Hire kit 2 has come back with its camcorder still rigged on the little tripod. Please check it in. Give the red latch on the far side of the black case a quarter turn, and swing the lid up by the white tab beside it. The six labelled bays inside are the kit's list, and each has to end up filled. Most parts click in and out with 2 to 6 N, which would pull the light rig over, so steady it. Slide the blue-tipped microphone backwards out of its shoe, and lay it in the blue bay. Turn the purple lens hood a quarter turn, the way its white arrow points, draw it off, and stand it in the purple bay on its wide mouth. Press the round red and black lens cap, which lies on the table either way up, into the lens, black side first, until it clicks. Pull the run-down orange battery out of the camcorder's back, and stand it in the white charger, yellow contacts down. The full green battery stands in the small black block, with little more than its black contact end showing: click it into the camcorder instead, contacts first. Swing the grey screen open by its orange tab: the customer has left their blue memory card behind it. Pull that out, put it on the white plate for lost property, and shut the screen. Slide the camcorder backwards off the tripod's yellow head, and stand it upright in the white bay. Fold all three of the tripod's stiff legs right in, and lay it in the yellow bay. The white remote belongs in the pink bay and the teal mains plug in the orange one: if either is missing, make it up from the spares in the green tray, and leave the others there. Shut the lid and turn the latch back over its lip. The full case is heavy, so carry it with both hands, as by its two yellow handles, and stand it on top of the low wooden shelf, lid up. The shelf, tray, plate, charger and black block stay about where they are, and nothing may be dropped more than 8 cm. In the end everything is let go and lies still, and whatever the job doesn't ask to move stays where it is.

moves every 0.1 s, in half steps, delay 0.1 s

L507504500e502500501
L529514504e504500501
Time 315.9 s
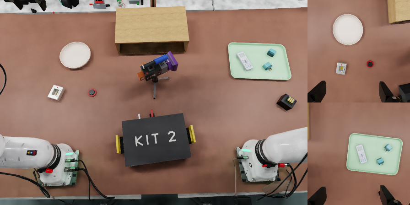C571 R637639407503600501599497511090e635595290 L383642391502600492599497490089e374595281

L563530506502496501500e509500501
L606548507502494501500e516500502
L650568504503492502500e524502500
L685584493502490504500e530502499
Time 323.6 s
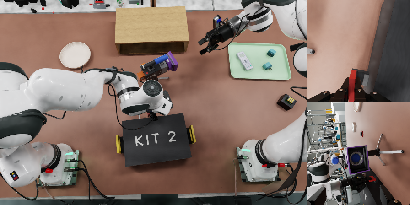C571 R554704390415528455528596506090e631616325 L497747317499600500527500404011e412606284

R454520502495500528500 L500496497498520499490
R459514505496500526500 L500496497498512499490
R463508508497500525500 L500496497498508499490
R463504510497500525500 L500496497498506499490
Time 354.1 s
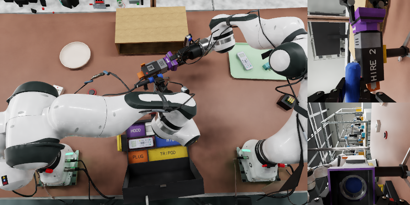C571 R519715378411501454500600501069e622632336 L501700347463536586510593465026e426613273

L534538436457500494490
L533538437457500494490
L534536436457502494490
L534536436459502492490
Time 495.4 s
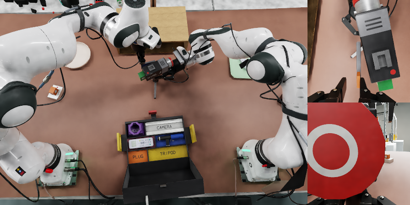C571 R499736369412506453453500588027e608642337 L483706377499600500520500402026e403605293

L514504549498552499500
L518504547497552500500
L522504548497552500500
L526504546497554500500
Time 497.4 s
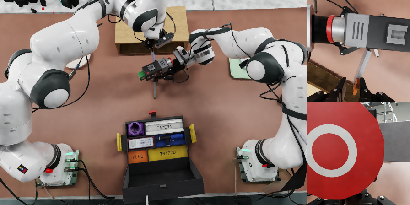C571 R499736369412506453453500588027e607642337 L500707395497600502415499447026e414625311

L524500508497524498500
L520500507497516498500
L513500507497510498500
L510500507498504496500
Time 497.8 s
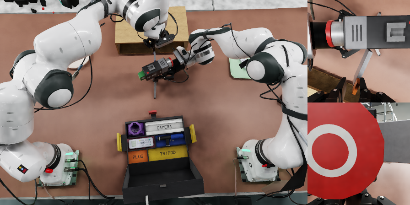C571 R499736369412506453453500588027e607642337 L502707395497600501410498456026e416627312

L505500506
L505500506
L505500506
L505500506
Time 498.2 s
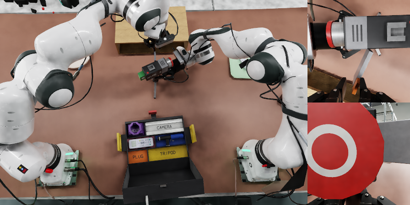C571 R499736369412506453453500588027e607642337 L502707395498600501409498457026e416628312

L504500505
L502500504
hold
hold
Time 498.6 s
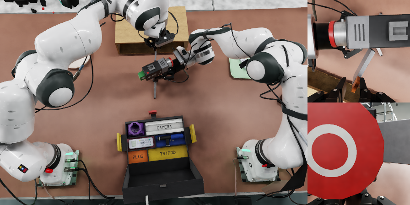C571 R499736369412506453453500588027e607642337 L503707396499600501409500458026e416629313

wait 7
L497478498
L497454498
L490426493491500496500
L484404488481500492500
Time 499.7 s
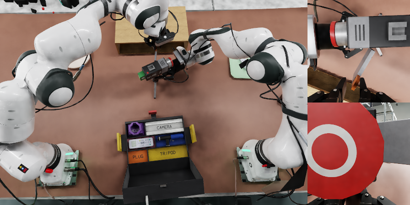C571 R499736369412506453453500588027e607642337 L503703395499600500409499458026e415629313

L474414481468498482500
L469434475459498475500
L464470474452496471500
L463496473451496469500
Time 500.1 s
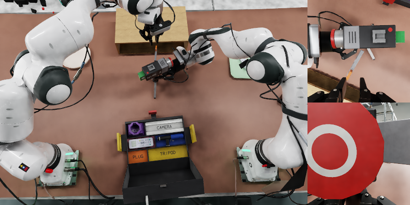C571 R499736369412506453453500588027e607642337 L498692393504599488410498457026e413629315

L466522468451496469500
L470538466449498471500
L475550462451498472500
L479554460453498473500
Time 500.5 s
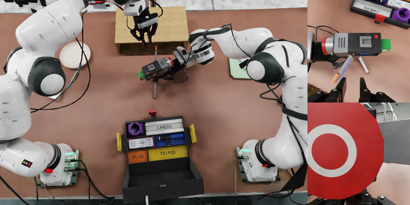C571 R499736369412506453453500588027e607642337 L491695391516593465410499456026e406631321

L486558461453496473511
L491552461455496473511
L498538469465496477510
L507528473468496479500
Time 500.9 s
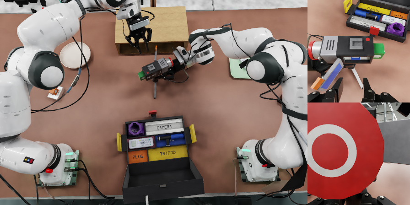C571 R499736369412506453453500588027e607642337 L486704387525581447410499456037e401636326

L511520474471496482500
L516514474473496483500
L517512483474496484500
L515504489481496486500
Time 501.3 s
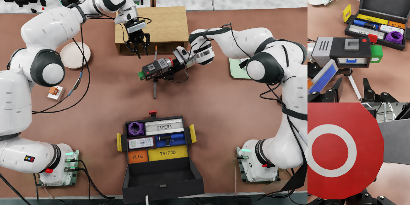C571 R499736369412506453453500588027e607642337 L486710384530572438410498455037e399641330

L517502493481496486500
L520500492482496484500
L521500491479496485500
L523502492479496485500
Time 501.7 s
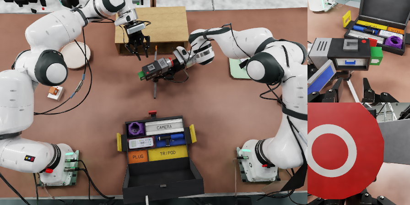C571 R499736369412506453453500588027e607642337 L486712382532567433410498456037e399646332

L522500494481494486500
L521496498485494487500
L518490498490494490500
L516484499493496493500
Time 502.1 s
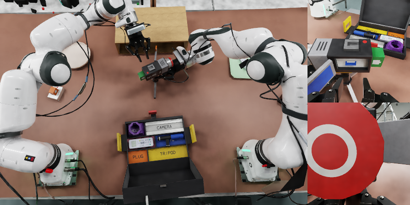C571 R499736369412506453453500588027e607642337 L487715381534561429411498455037e399651333

L514482498493496493500
L514482498495496494500
L511488498494496495500
L507496497
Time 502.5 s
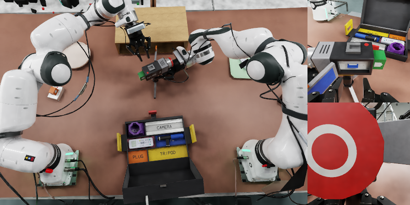C571 R499736369412506453453500588027e607642337 L488712381536559428411500455037e399652334

hold
hold
hold
hold
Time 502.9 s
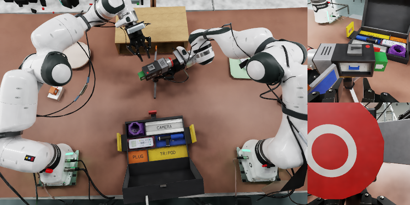C571 R499736369412506453453500588027e607642337 L489712381538557427411500454037e399653334

hold
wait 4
L504510491
L509518484502504501500
L513528475
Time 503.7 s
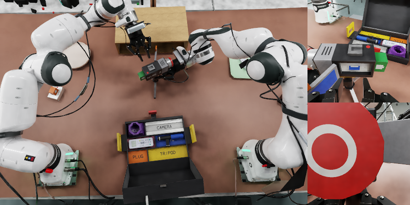C571 R499736369412506453453500588027e607642337 L489712381538557427411499454037e399653334

L515536472
L514534478504504501500
L509524484506504499500
L501514491507504500500
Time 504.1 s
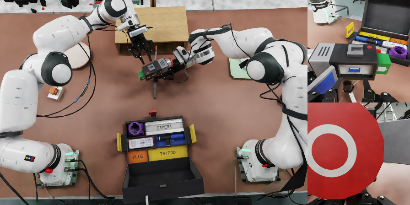C571 R499736369412506453453500588027e607642337 L491716378537556426411498454037e400653334

L503510490507504500500
L504508484507504500500
L506508482507504500500
L505508479507504500500
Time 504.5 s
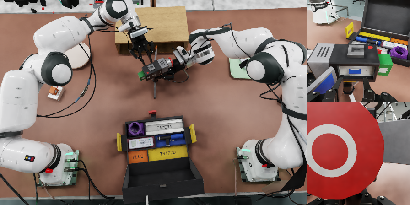C571 R499736369412506453453500588027e607642337 L492716377537556426411498455037e400652334

L504506478509504501500
L501504481509504501500
L500502480507504500500
L499502477507504500500
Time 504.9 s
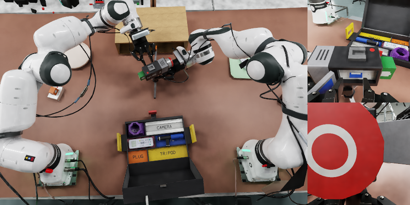C571 R499736369412506453453500588027e607642337 L494717375537556425411498455037e400651333

L500504480507502500500
L499504484508502499500
L499504487508502499500
L498504489507502497500
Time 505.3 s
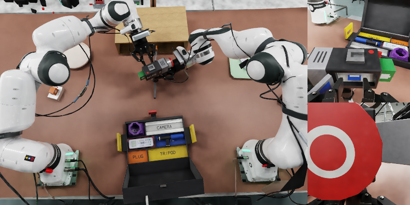C571 R499736369412506453453500588027e607642337 L494716374536556426411498455037e400649333

L499504492506502499500
L497504493506502499500
L497502493
L497504493504500501463
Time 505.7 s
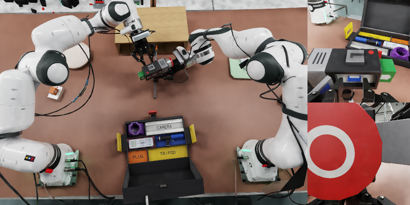C571 R499736369412506453453500588027e607642337 L494717373536557426410499456037e399647332

L496504492502500501463
L496504492500500500465
L499506494498500499478
L499504494497502500478
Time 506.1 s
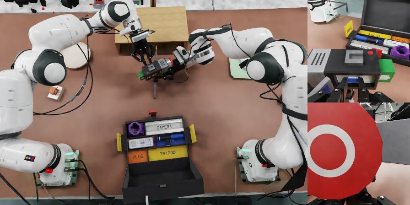C571 R499736369412506453453500588027e607642337 L494716373536559428411500455022e399644331

L498504496497502500478
L500504497
L500504497
L500504497
L500504497
L500504497
L501504498
L501504498
L503504500
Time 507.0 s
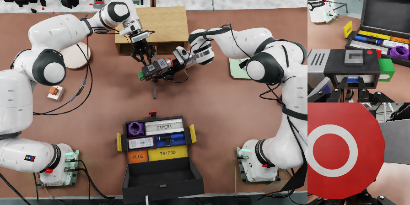C571 R499736368412506453453500588027e607642337 L493716372536558427410500456022e398644331

L503504500
L503504500
L503504500
L503504500
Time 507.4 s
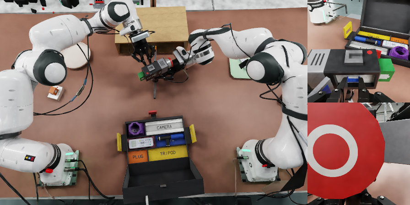C571 R499736368412506453453500588027e607642337 L493716372536558427410500456022e399645332

L503504500
L503504500
L503504500
L502504501
L502504501
L498504506
L496504512
L494504515
L492504521
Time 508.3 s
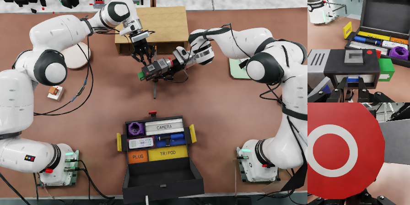C571 R499736368412507453453500588027e607642337 L493716372536557426410500456022e399646332

L489504526
L485504531
L486504529
L486504529505496504490
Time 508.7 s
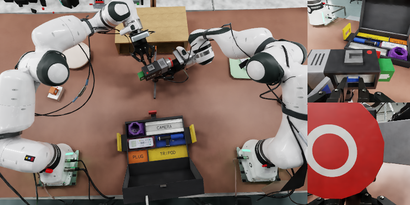C571 R499736368412507453453500588027e607642337 L493716372535556425410500457022e400648332

L486504529505496504490
L486504529506496505490
L486504529506496505490
L486504529506496505490
